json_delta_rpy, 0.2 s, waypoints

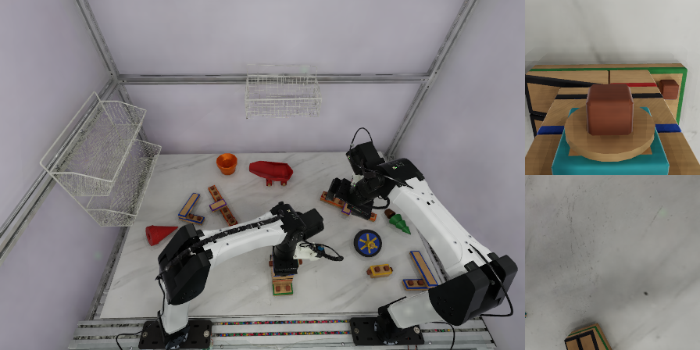R 299 -185 234, 29 19 -94, -40 -87 -30, 87. L 169 -8 112, 0 0 -100, -100 -5 0, 63. Camera -127 62 878, 65 -1 -76, -2 -100 0

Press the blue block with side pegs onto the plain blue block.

{"right": {"position": {"x": 0.0, "y": 0.1, "z": 0.2}, "rotation": {"roll": 0.0, "pitch": -0.1, "yaw": 0.0}}, "left": {"position": {"x": -4.0, "y": 6.5, "z": -14.0}, "rotation": {"roll": 3.0, "pitch": 1.5, "yaw": 0.0}, "grip": 0.23}}
